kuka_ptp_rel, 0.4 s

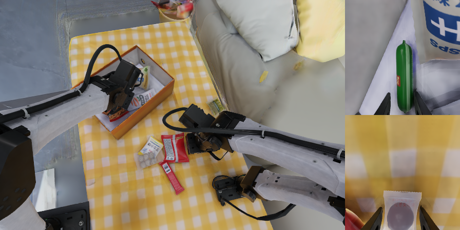R joints 38 82 39 -46 0 41, 163 -178 15, 2 2 -100, -4 -100 -2, 51. L joints -38 121 82 -31 -25 -2, 411 86 23, 50 15 -85, -41 -83 -39, 30. Camera 90 -17 612, 32 -15 -93, -19 -98 9

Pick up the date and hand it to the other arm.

R: GRIP(40.3)
L: GRIP(30.4)
